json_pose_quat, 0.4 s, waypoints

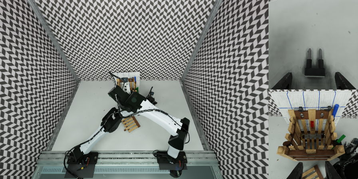R 321 -6 329, 84 3 -55, 5 -100 2, 33. L 459 -209 23, 75 -39 -54, -46 -89 0, 63. Camera -113 -59 887, 63 1 -77, 0 -100 -1
{"right": {"position": [0.321, -0.006, 0.329], "rotation": [0.003, -0.879, -0.025, -0.476], "gripper": 0.033}, "left": {"position": [0.459, -0.209, 0.023], "rotation": [0.113, 0.853, -0.207, 0.465], "gripper": 0.063}}

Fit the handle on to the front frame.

{"right": {"gripper": 0.032}, "left": {"position": [0.463, -0.215, 0.012], "rotation": [0.116, 0.856, -0.220, 0.453], "gripper": 0.064}}
